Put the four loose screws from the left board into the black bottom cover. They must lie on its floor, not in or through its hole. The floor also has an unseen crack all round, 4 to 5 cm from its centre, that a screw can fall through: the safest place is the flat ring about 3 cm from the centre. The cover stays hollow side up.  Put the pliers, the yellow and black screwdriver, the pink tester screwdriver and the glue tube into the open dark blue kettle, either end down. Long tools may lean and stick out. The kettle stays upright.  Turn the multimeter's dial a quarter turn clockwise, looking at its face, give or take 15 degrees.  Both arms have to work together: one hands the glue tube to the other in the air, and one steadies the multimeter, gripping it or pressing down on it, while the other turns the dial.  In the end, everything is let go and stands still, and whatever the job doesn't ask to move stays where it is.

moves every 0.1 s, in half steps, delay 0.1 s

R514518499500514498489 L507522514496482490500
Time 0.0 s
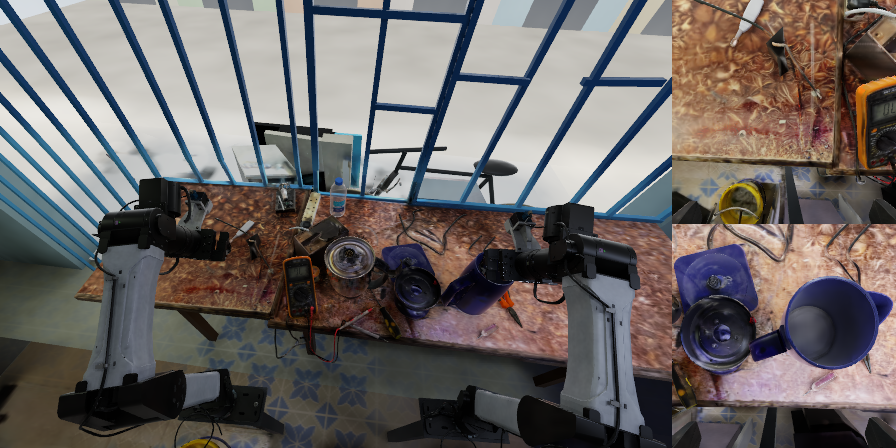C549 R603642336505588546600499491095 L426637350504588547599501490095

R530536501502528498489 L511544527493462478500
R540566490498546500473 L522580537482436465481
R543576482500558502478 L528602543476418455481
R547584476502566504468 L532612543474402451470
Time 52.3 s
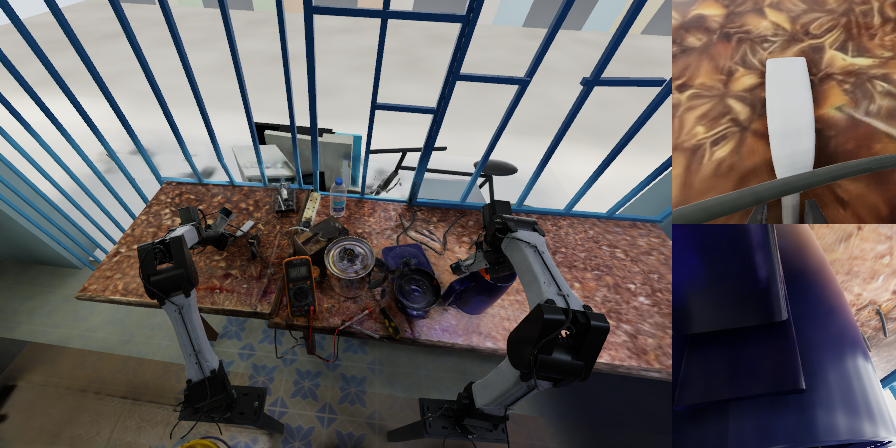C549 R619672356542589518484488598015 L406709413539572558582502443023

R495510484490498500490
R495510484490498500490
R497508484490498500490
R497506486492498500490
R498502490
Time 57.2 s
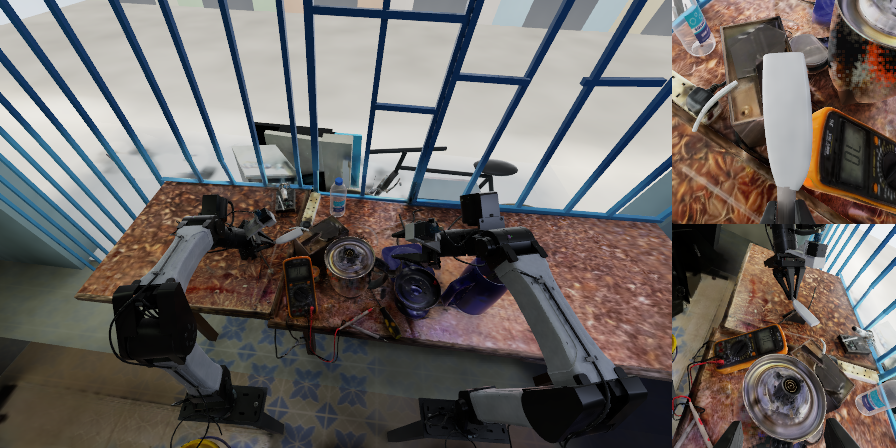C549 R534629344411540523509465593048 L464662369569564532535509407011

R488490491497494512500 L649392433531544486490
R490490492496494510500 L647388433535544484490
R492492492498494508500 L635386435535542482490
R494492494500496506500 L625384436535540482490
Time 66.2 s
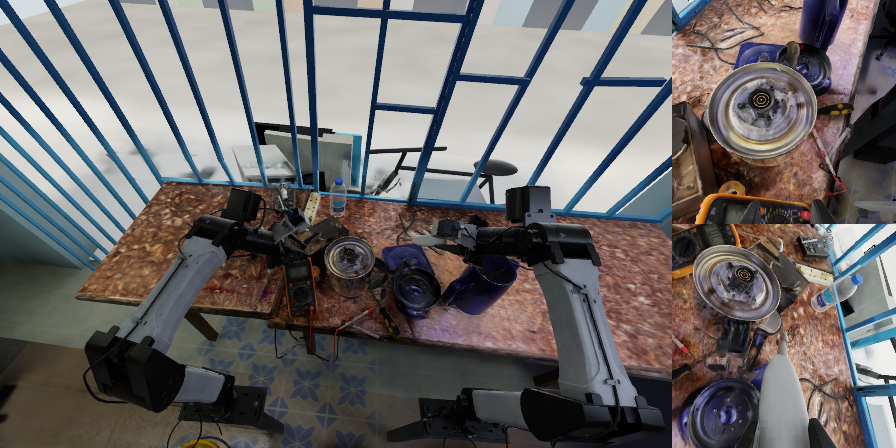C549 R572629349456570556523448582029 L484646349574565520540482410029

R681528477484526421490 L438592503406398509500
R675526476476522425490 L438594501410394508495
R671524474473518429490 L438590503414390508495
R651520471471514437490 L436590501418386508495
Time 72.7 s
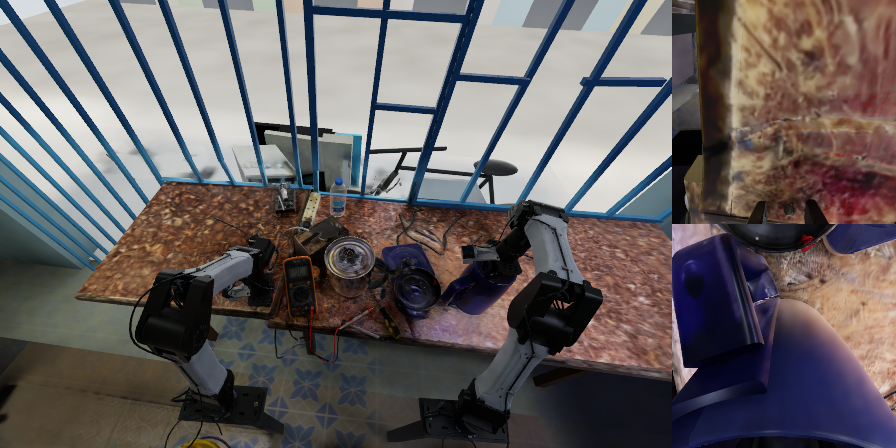C549 R615679354489599498511503599029 L443711342507600499499501600023

R502496502 L502504502
R502496502 L504504502
R502496502 L502504502
R500496502 L504504502
L504504502
L504504502
R500498502500500500514 L502504502500500498484
R500498502500500500511 L502504502500500498484
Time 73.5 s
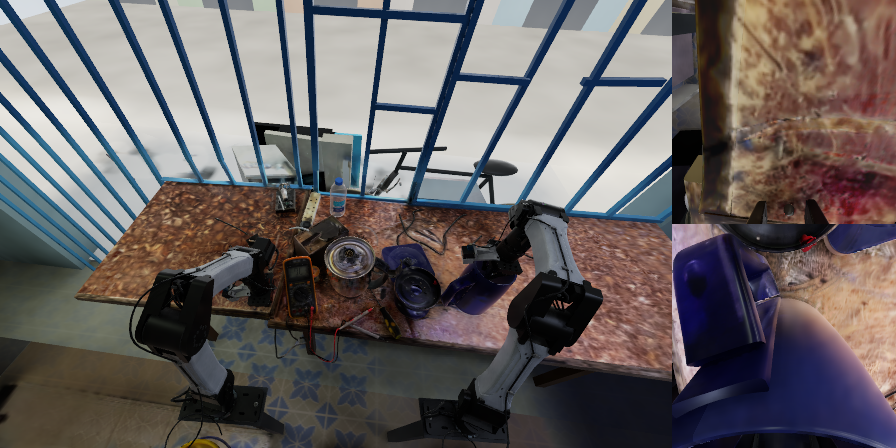C549 R615679354490599499511502599034 L444711343507600499499501600014

R500500500500500500505 L502504500500500498493
R500504498 L502504500
R500504498 L502504500
R500504498 L502504500
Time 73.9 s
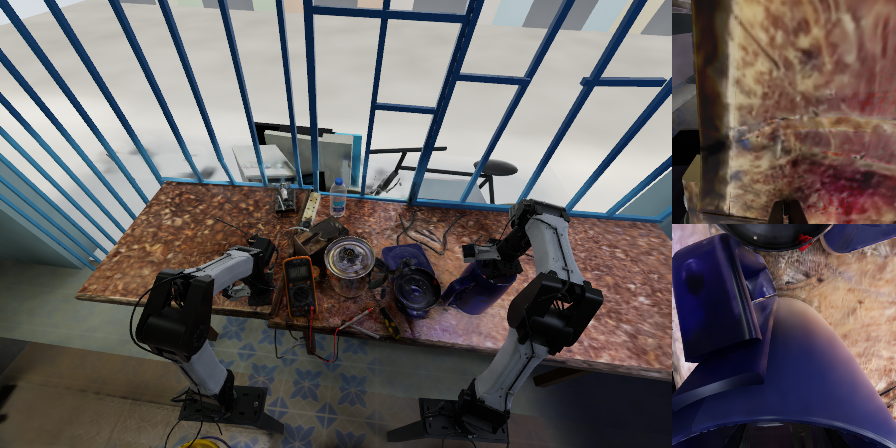C549 R616678354490599500511502599040 L444711343507600499499501600005

R500504498 L502504500500500500494
R500504498 L502504500500500500494
R500504498 L502504500
R500504498 L502504500
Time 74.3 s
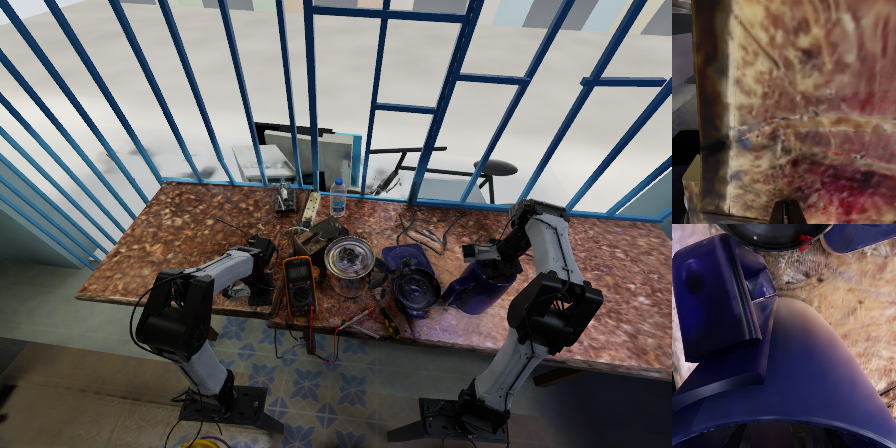C549 R615678354490599499511502599040 L444711343507600499499501600004

R500504498 L502504500
R500504498 L502504500
R500504498 L502504500
R500496498502500500500 L502498500502500498496
R502486500506500500500 L502494502504500498496
R504472502512500497500 L502482502510500498496
R506456506518500495500 L502472502514500495496
R506436506526500493500 L502458502520500495496
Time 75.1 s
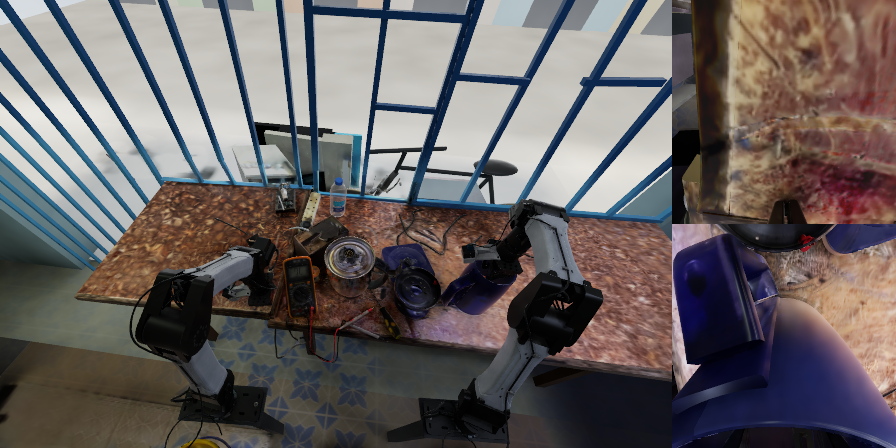C549 R615679354490599499511502599040 L444711343507600501499499600004

R508416504533500488500 L502442504524498493496
R510398498539500486500 L500448502520498495496
R510392494541498486500 L500462500512498497496
R508420496531498488500 L498478496
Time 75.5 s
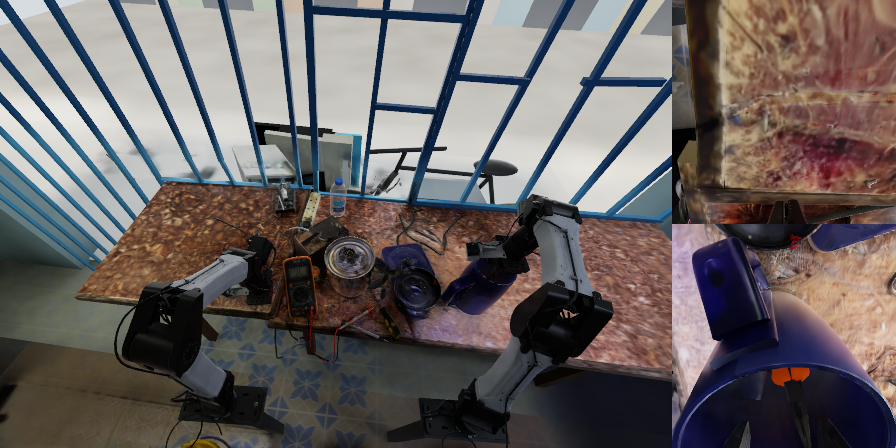C549 R616666352495599513512487598040 L444706344509599510499490599004

R506450504522498493500 L498486492
R504474510514498495500 L496486492
R504482510512498497500 L496486494
R504482510512498497500 L496486494
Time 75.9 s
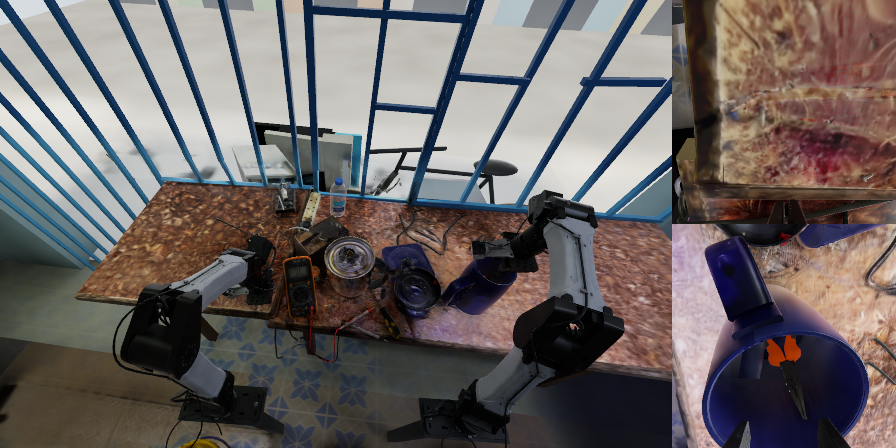C549 R616663352497599516511485598040 L445706344510599510499490599004

R505480512512498497500 L496488494
R502482510512498497500 L498492494
R502482508510498498500 L498498494
R500484504508500500500
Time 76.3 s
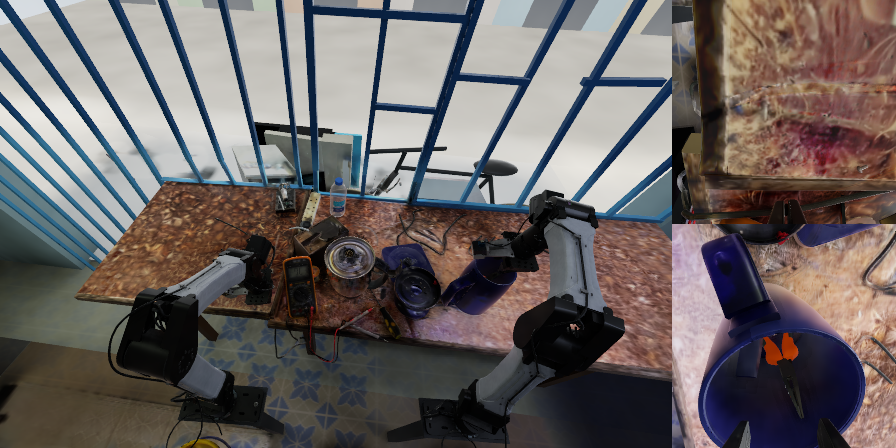C549 R617662353497598519510482598040 L444704343510599511499489599004

R500488502
R500494502
R500496502
hold
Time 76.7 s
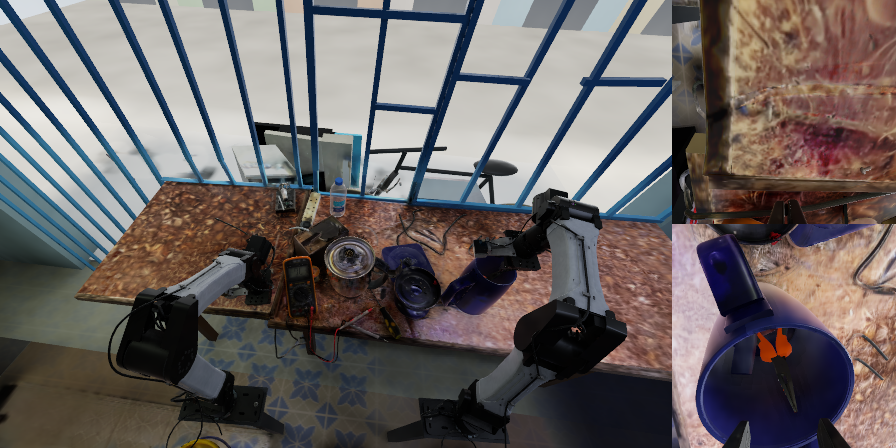C549 R617661353497598520511480597040 L444704343510599511499490599004

hold
hold
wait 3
R498492494502522502500 L502488490502508502496
R497482488504544506500 L503476478502514504496
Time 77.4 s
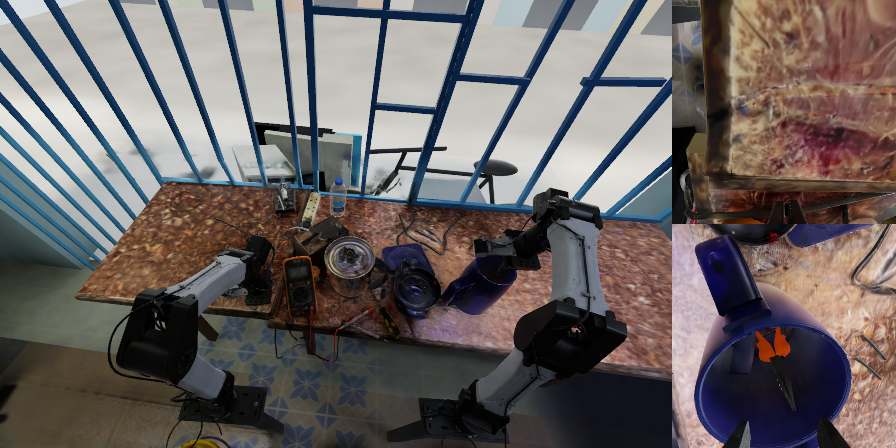C549 R617660353497598521514479597040 L444703343510599511499489599004

R495468480509576512492 L524466463500536510496
R495462472511598515492 L542462452499556514496
R492464468509614524491 L569466443497582520496
R494470468509622528495 L583464442499598522496
